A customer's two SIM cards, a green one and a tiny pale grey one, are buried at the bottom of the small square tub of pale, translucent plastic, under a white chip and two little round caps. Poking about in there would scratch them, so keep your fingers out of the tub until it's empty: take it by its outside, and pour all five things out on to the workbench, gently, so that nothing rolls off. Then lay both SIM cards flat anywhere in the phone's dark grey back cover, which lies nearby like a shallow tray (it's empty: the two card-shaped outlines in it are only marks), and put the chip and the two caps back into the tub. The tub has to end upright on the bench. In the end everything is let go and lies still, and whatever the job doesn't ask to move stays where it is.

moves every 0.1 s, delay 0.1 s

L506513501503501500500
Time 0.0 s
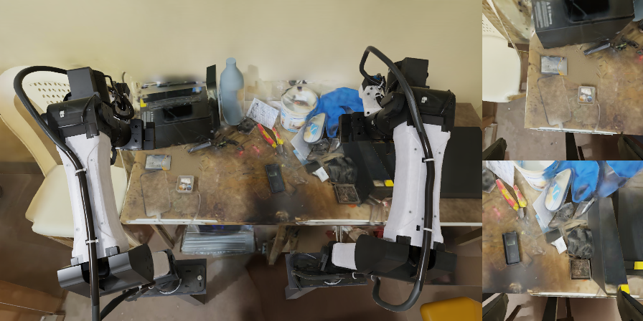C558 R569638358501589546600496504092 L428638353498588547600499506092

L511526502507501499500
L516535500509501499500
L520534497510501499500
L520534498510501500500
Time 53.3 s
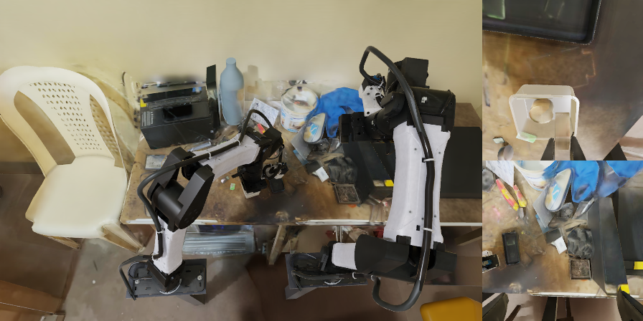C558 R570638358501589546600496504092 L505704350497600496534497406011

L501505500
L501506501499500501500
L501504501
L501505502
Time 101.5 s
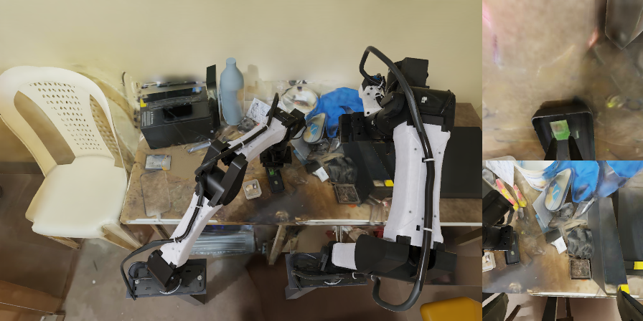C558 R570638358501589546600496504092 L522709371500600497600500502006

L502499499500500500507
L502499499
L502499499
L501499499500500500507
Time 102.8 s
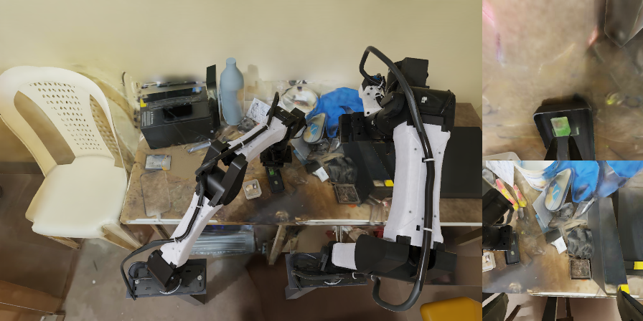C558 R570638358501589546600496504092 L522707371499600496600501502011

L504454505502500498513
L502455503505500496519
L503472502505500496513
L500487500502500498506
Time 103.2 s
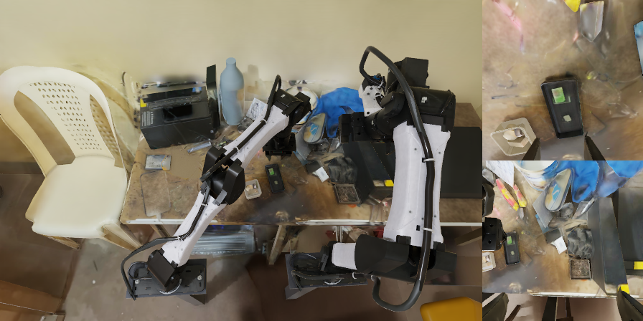C558 R570638358501589546600496504092 L523693372501600499600499502039

L499488499
L499488499
L500488499
L500488499
L500488499
L500488499
L500488499
L500488499
L501489500
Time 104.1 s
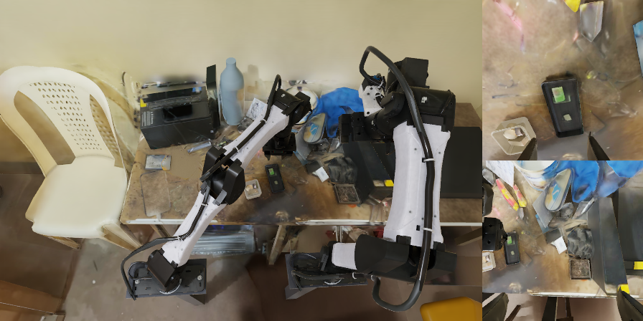C558 R570638358501589546600496504092 L523693372501600498600499502039

L501489500
L500490500
L500490500
L500490500
L500491500
L500491500
L501491500
L501491500
L501491500
L500491500
L500491500
L500491500
L500492500
L500492500
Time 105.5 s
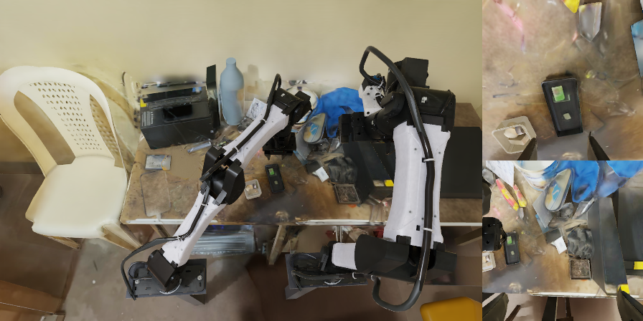C558 R570638358501589546600496504092 L523692372502600499600498502039

L500492500
L501493500
L501493499
L501493500
L500493500
L500493500
L500493500
L500493500
L500493500
L500493500
L501494499
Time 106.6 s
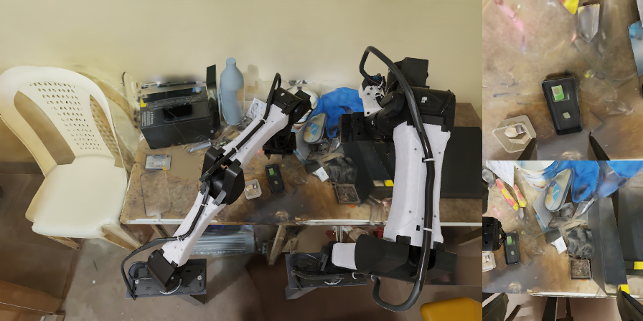C558 R570638358501589546600496504092 L523691372502600499600498502039

done
